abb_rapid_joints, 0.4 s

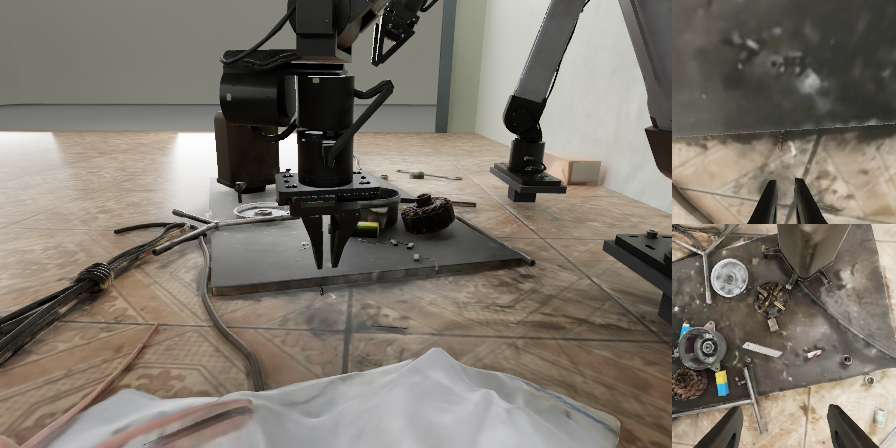R joints -13 75 79 -69 -10 -16, 296 -283 276, 45 9 -89, 11 -99 -4, 63. L joints -8 116 74 -47 6 67, 359 188 39, 1 -9 -100, -97 -26 1, 14. Camera 316 645 218, 7 -95 -30, -100 -7 0
T_ROB_R: MoveAbsJ [-12.8,74.5,79.1,-68.7,-10.1,-16.3], vmax, fine, tool0;
T_ROB_R: g_MoveTo 62.8;
T_ROB_L: MoveAbsJ [-7.9,115.5,74.4,-46.7,5.8,66.8], vmax, fine, tool0;
T_ROB_L: g_MoveTo 14.3;

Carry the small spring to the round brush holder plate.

T_ROB_R: g_MoveTo 61.3;
T_ROB_L: MoveAbsJ [-7.6,118.7,74.1,-43.3,4.9,72.0], vmax, fine, tool0;
T_ROB_L: g_MoveTo 15.3;
